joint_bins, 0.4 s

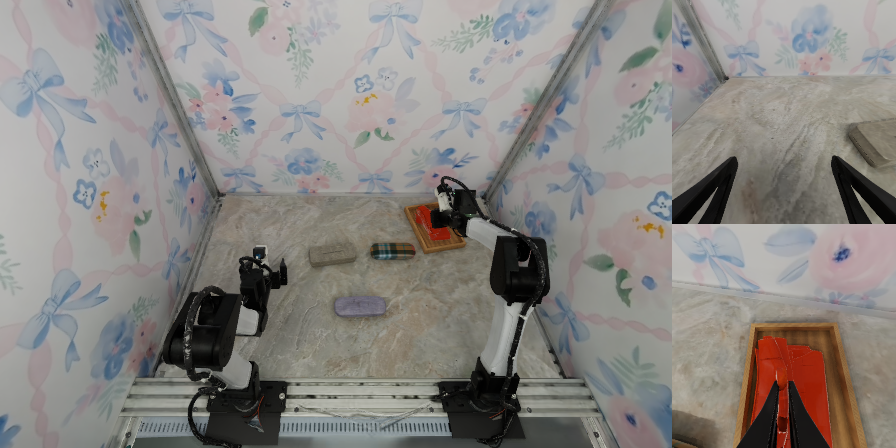R joints -2 123 88 -8 -11 -9, 576 -293 73, 72 17 -67, 21 -98 -2, 9. L joints -3 90 14 58 -5 1, 367 298 71, 95 3 -31, 2 -100 -2, 93. Camera -126 88 875, 63 -1 -77, 0 -100 2

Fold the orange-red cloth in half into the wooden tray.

119 136 134 129 121 122 14 128 128 128 128 128 128 255
